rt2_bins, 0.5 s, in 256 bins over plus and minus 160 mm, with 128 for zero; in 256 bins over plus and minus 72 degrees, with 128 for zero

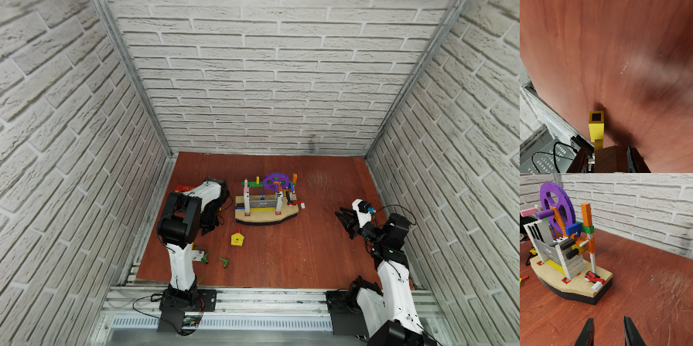R 266 -257 209, 75 63 -22, 65 -76 0, 25. L 243 306 54, -39 46 -80, 16 -82 -55, 34. Camera -107 56 915, 62 -1 -79, 1 -100 2

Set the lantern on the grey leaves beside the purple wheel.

0 128 128 128 128 128 128 185 128 128 128 128 128 128 164
